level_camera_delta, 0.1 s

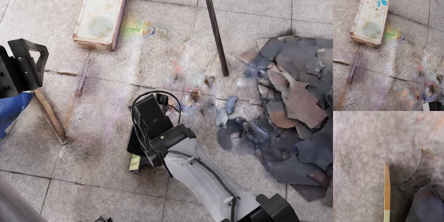R -61 752 201, -33 91 26, 92 37 -14, 3. L -229 416 246, 19 64 74, 95 -30 2, 84. Camera 809, 0 94 35, 100 0 0

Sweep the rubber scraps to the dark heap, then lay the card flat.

R563514479494482487497 L500500500500500500501
